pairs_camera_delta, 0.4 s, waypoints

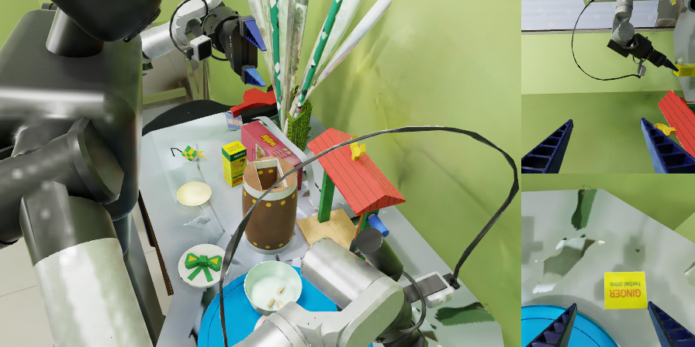R 256 289 713, 55 48 68, 35 61 -71, 77. L 2 -211 819, 36 62 -69, 0 74 67, 75. Camera 851, 0 -75 -67

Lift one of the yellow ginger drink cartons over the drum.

R: position x=+6 y=+15 z=-10 rotation rx=+0.8 ry=+0.2 rz=+0.8 grip=+1 | L: position x=+0 y=+0 z=+0 rotation rx=+0.0 ry=+0.0 rz=-0.1 grip=+1
